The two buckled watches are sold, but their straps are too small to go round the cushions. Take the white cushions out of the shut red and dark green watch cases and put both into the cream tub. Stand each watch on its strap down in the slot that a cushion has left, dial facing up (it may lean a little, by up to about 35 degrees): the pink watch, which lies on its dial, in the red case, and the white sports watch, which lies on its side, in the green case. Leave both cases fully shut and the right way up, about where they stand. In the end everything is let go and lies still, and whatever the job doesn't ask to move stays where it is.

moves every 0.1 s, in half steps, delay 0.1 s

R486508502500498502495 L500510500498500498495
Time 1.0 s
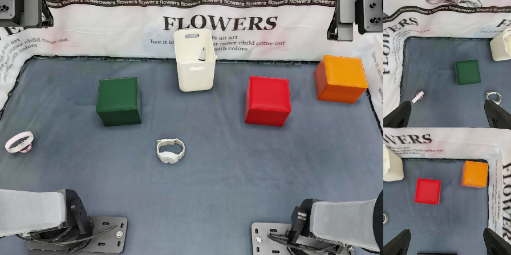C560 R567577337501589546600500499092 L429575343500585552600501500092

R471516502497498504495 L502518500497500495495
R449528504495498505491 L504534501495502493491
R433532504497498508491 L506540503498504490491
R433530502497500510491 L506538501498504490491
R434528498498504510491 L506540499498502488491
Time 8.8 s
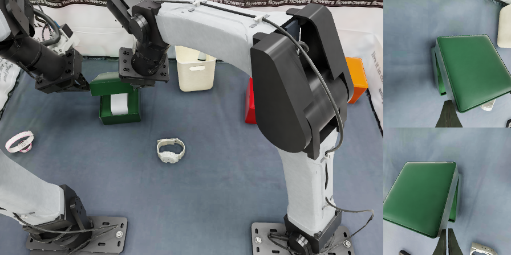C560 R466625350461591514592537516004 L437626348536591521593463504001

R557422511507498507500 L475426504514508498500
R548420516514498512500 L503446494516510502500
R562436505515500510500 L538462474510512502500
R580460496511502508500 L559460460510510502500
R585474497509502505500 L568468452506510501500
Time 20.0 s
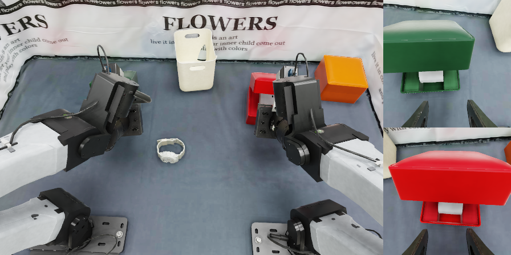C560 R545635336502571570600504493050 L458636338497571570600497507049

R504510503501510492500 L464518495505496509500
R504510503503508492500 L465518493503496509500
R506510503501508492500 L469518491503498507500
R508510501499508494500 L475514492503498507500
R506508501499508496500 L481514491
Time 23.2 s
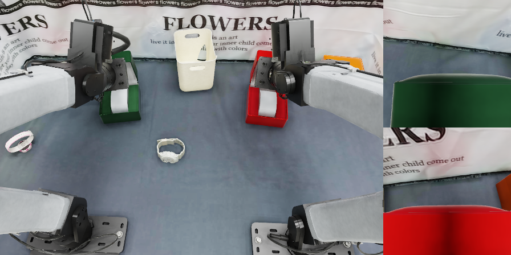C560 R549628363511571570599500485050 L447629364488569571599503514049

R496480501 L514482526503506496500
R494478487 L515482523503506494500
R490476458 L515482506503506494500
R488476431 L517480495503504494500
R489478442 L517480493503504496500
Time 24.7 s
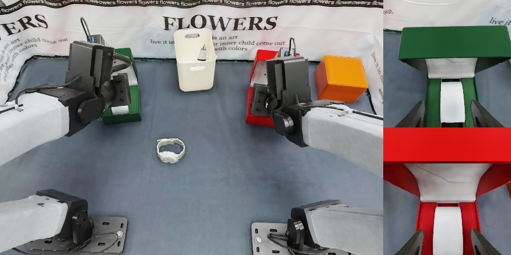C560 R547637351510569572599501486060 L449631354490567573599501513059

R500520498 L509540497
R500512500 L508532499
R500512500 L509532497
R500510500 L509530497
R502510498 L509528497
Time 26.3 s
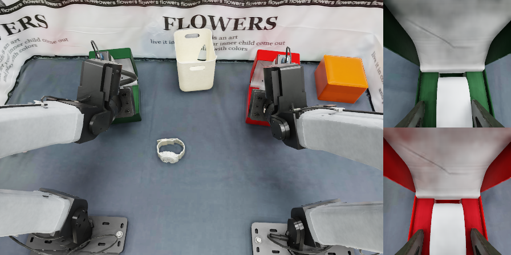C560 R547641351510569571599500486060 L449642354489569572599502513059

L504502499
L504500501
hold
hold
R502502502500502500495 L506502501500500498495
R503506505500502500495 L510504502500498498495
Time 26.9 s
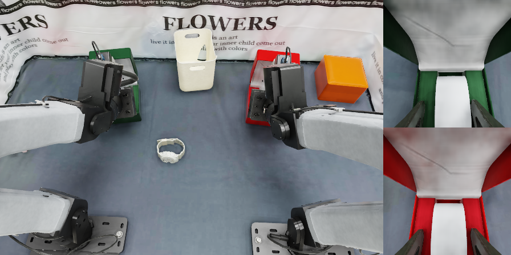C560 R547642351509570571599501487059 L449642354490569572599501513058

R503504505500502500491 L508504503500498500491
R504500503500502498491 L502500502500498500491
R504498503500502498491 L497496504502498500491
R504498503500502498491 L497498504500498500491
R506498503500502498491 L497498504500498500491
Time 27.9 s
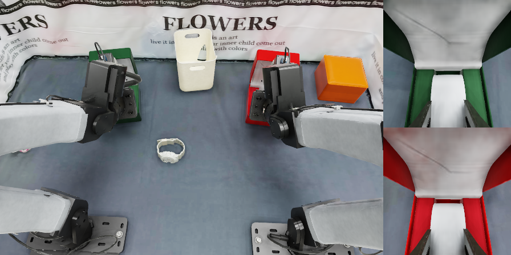C560 R547642351509571570599500487039 L450643354490570571599501513039

R502442502506502501495 L501440504504500499495
R500424510510502502506 L502424510508500499506
R499402508514502502500 L505404509512500498500
R497390504514502502500 L506394503512500498500
R496396499514498500500 L507392497512502500500
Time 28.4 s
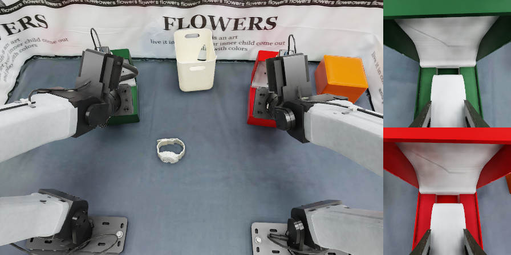C560 R548636347510574566599498487039 L450636350489573567599503513039

R496406499514492498500 L507394497512506500500
R496428497509480491500 L509398497509516505500
R494442497506468485500 L513402496506524511500
R490450498505458483500 L519398495503536517500
R490452497503452480500 L523394493501542518500
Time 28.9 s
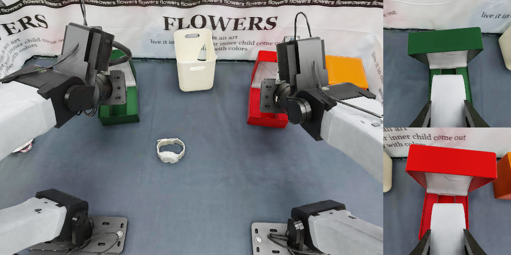C560 R548625345508574567600493496039 L450620347491574567600507506039

R488452496503448480500 L526390492501546518500
R486450498503444480500 L528390492501548518500
R484450496503444480500 L535404499501550518500
R483450495503442478500 L541418508501550518500
R483450495505442479500 L553452524497550522500
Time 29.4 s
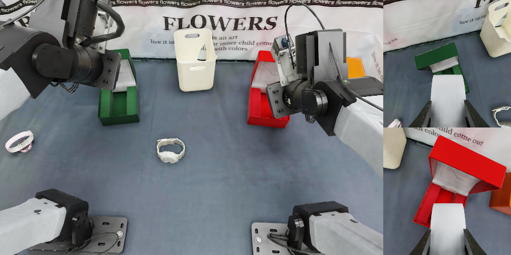C560 R549622342499578563595481526039 L454603345498576565596519481039

R484448496505442479500 L561476536495550521500
R484450496505442481500 L566492545492550523500
R484450496505442481500 L567496549493548521500
R484452496505442481500 L569496551495548521500
R485456494503442478500 L569496551495548519500
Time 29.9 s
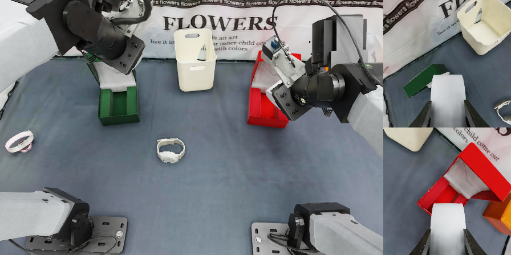C560 R548618339490582557578471556039 L466603354504581558583530453039

R484460496501442478500 L569496553495548519500
R486462498501444480500 L571494553495548519500
R487464506503444480500 L571496553495550519500
R488466512503444480500 L571498551495550519500
R489468519501444480500 L571498553495550519500
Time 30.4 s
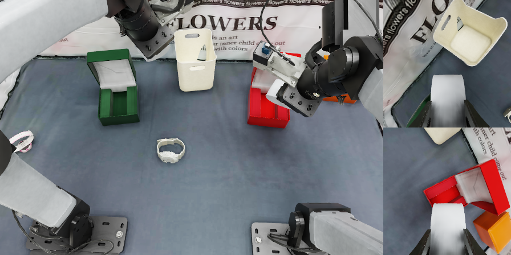C560 R548613337485587547551466579039 L479606366507586550562536430039

R488470523501444480500 L571498553495548519500
R488470524503446480500 L569498551495546517500
R489472521503452482500 L562496544496542516500
R489474517502460486500 L551494536496538512500
R490476515504464488500 L544492531499532508500
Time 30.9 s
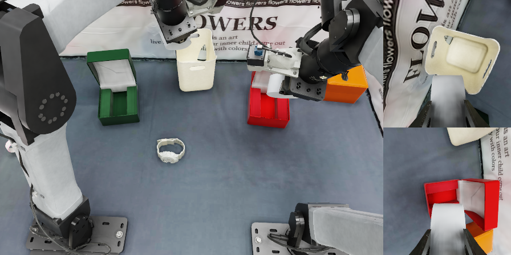C560 R547611340484591538520465592039 L491609376507591542537537414039

R492478513503470490500 L536492526499528506500
R492480511503474492500 L533492519499524504500
R492480511503478494500 L530492515499520504500
R493482509503482496500 L526492512500518502500
R493482509505486497500 L523492510500514502500
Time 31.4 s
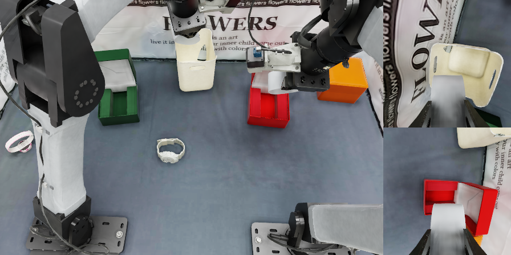C560 R547610342484593534503466594039 L496610381507592539523537410039

R491484507503486496500 L521494509498514502500
R491482507503486496500 L521494509498514502500
R491482509503486496500 L523494512500514500500
R491484507503488496500 L519494507500512500500
R491486505504492499500 L516492502500510498500
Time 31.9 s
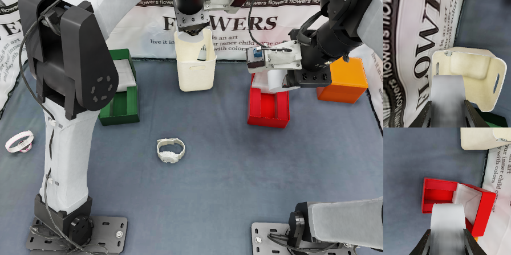C560 R547609343484593532496467594039 L499610383507592538517536408039

R491486503504494501500 L512492500500508498500
R491486503 L510492500501506496500
R491486503 L510492500501506496500
R491488503 L510492500499506496500
R494494501 L508492499
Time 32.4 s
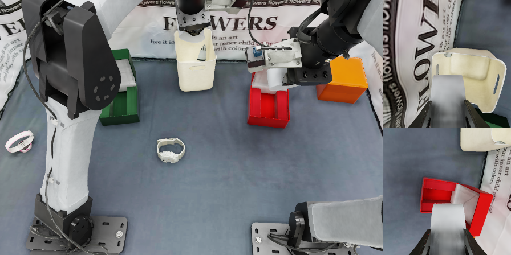C560 R547608344484593533493466594039 L499610384507592537515536408039

R496496499 L506496499
R498496500
R498496500
hold
hold
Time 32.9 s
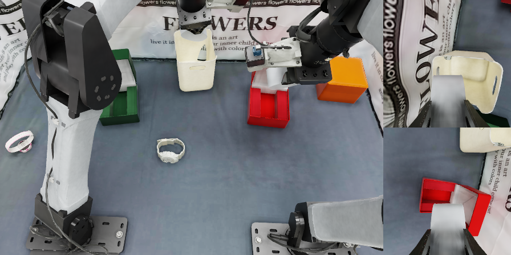C560 R546608344483593533493466594039 L501609383510592537514535408039

hold
hold
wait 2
L500512502500500502500
L499526504497500504500
L497556506495500505500
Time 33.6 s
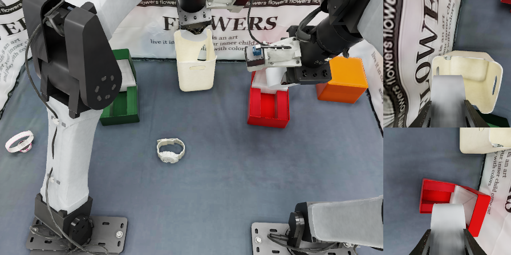C560 R546608344483593533493466594039 L501610383509593537514535407039

L497582508493500507500
L492582501489500508500
L490588498486502510500
L490590502488502510500
L490572500491502507500
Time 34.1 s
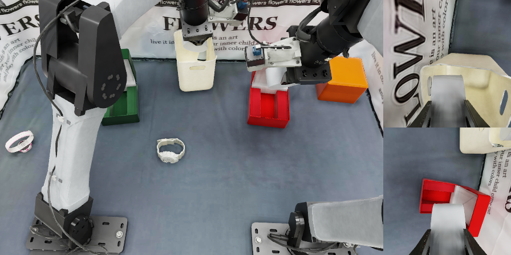C560 R546608344483593533493466594039 L502621385508594534512533406039

L488570498491500509500
L490566498491500507500
L490560500493500507500
L486556498493500507500
L486540496493500505500
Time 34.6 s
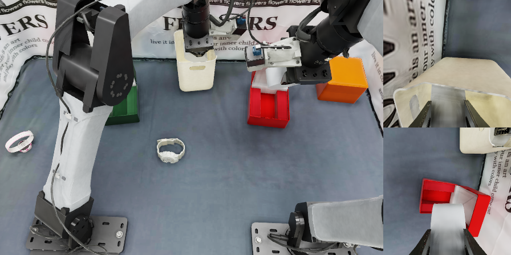C560 R546608344483593533493466594039 L502631386505595530510529405039

L486526496
L486520496497498504514
L486520496497498504510
L486520496497498504505
L488512498
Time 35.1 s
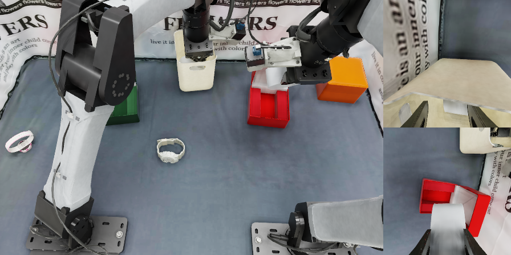C560 R546608344483593533493466594039 L502635385504596528509528404050

L490506500
L491502503
L494490501
L498480502502498498500
L500456498505500497500
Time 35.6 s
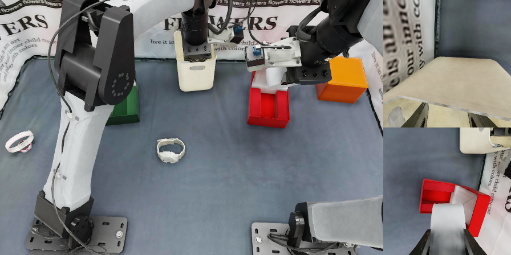C560 R546608344483593533493466594039 L501636385503596527509527404050

L501432494507498495500
L503402494511498492500
L510370500520498487500
L514364504523498485500
L502370490520494489495
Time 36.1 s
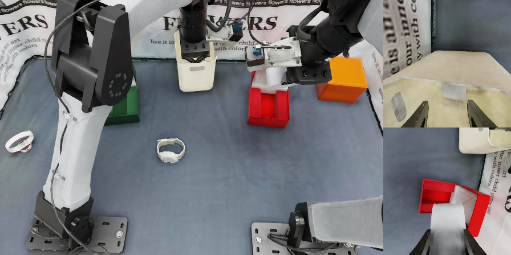C560 R546607344483593533493465594039 L499631383503597526509526404050

L490388472513492492495
L473414453506488499500
L458436441501486504500
L446458429495484509500
L463470450497486506500
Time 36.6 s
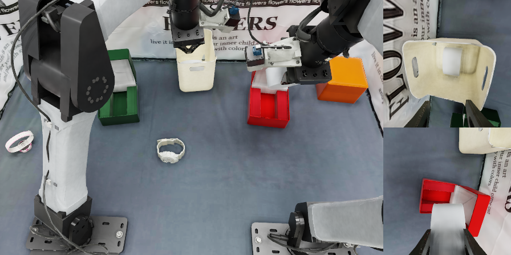C560 R546607344483593533493465594039 L494618376501596527514527405045

R495500503 L463474452499486506500
R493498507 L454474444497484508500
R491498509 L442470432494482511500
R489500508 L452466446499484508500
R484502512 L449470448499484508500
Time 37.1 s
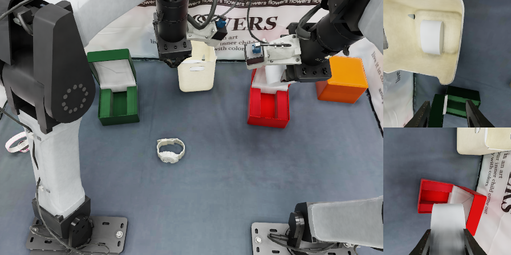C560 R545606345482592534492464593039 L485618364492598519519520404045

R479502519 L444474441497482510500
R474504522494504499500 L435476433494480511500
R481512519492506497500 L449474450497484508500
R478512523492506497500 L445478451497484508500
R471508530492506497500 L439484448496482512500
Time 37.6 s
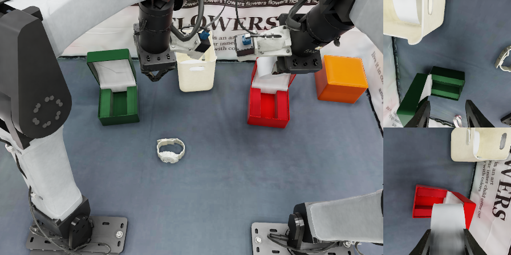C560 R540603348481592535491462592039 L475617353483598511526515405045

R464506537492506497500 L428486440492480513500
R473510528492508497500 L444482455498484510500
R473512530494508497500 L441484461498484510500
R471512532494508497500 L434488457496484512500
R464514539494506497500 L420492453492482513500
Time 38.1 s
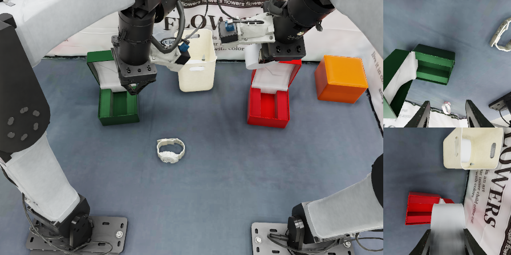C560 R533601353481592535491462592039 L463618344475597502534510407045

R471516532492506497500 L435492464496486512500
R471518532493506495500 L437492464496488512500
R469518534493506495500 L431494459494488513500
R462520539495506495500 L420494455492486515500
R471524532494508497500 L435492464494490513500
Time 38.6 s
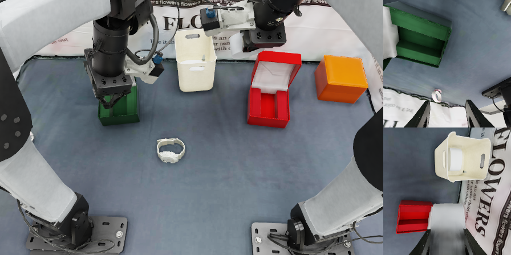C560 R526600360481592535490463592039 L449620336468594491544506410045

R469524532494508497500 L435492464494492513500
R466522537495508495500 L429496461492492513500
R459524540495506495500 L420496455490490515500
R469528532493506495500 L435494464492494513500
R471530532493506495500 L434496470492494515500
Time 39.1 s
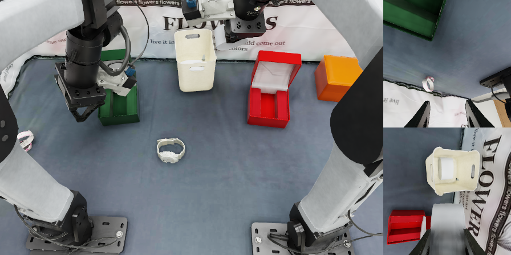C560 R518600366481592535491463592039 L434622328462590480552503415045

R466530535495506495500 L425500474490492515500
R457532540495506495500 L415504475489490517500
R469534530495506495500 L436502482492496515500
R469536530495506495500 L436506492490496515500
R469536534495506495500 L427514501487494516500
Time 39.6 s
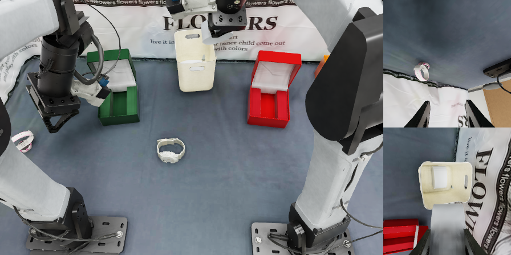C560 R511601372481592535491463593039 L421624323458585469560500420045

R462538539495506495500 L413520503485492518500
R469542530493506495500 L431514504488496514500
R474542524493506495500 L437510504488498514500
R479536521495506495500 L440508509490498515500
R481534521495504495500 L440508511490496515500
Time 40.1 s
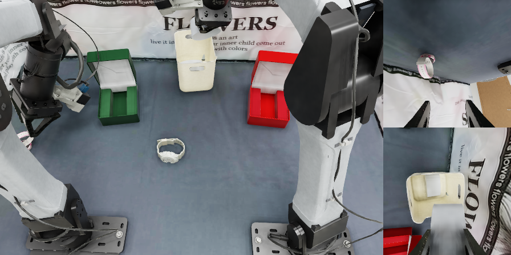C560 R505603378481592535492463593039 L407629322455579458566498425045

R483536518495504495500 L445502516494496513500
R485538516495504493500 L453496519498498512500
R488538512495504493500 L462492521500500510500
R488536510495504493500 L469492519500502510500
R492536511493504495500 L471492520501502508500
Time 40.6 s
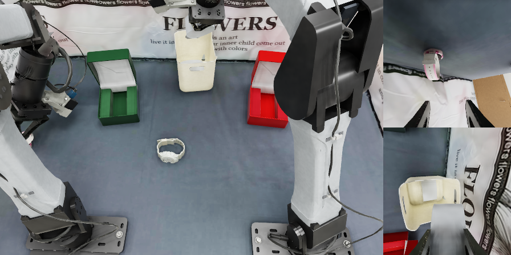C560 R502604380481592535492463592039 L399632322453574452569496428045

R492534511493504495500 L473492520501500508500
R490536511495504495500 L473492520503500509500
R490536511495504495500 L473494518503500509500
R491536509495504495500 L473492516503500509500
R493536509495504495500 L479490517503500507500
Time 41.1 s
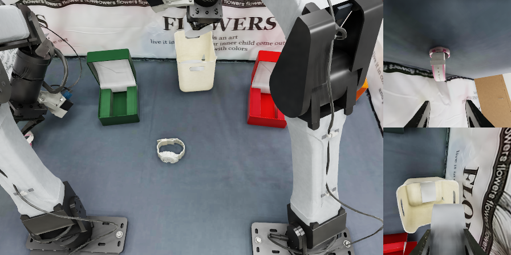C560 R501604381481592535492463593039 L395633323452572449570496429045

R495536507495504495500 L485488518503502507500
R495534507495504495500 L489488519503502505500
R495534507495504495500 L489488517503502505500
R495528505495504495500 L489490517503502505500
R497516504 L490488515503502505500
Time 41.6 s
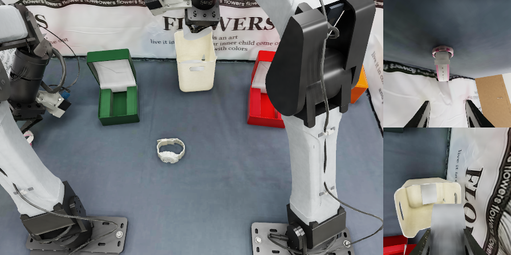C560 R500607382483593533493465593039 L394633323452572449571497429045

R500502502 L492490511
R502498500 L495494505
L498498502
hold
hold
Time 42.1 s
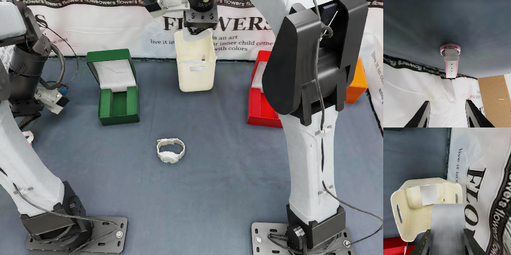C560 R500608383484593533493466594039 L393632325450571451570500429045

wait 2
R500514500 L500508498
R498528500498498502500 L501518494
R496556499492496501500 L503530492
R499568494488494500500 L504538488
R497572495488494502500 L507542483
R497562493490494502500 L507532481494502499500
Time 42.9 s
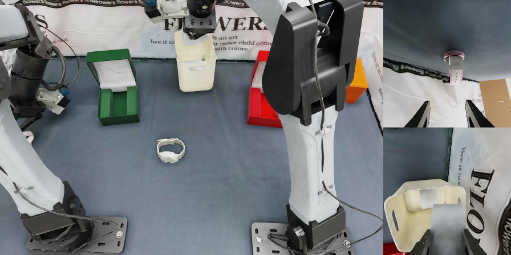C560 R499614383484593532493466594039 L393635326450572452570501429045

R497558491490494502500 L504528484
R499550494490494502500 L504524486
R499548494490494502500 L506526487
R499546494490494500500 L506524485
R499546494490494500500 L506522485
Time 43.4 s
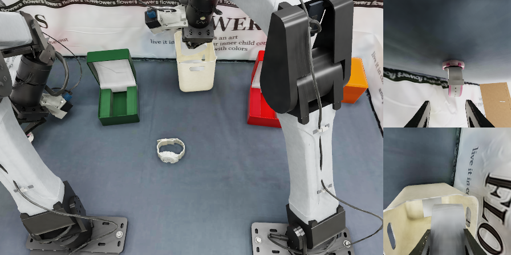C560 R498621383483594529492469595039 L392639325449572452570501428045

R501542494492496501500 L506520487
R501540494491496503500 L506522487
R501540492491496503500 L506524485
R501538494491496503500 L506524485
R503534492492496501500 L506520485
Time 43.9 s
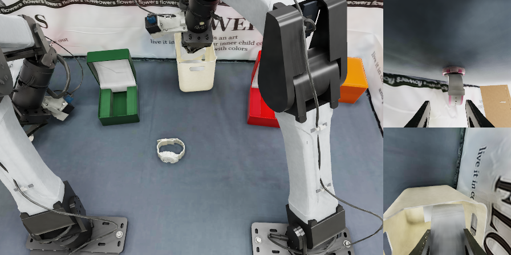C560 R497624383482595527491471595039 L392641325449572452570501428045

R505530495494496501500 L506516487
R505526495494496501514 L506512487
R505524493494496501510 L506512487
R505522493494496501505 L506512487
R505522493494498501500 L506512487
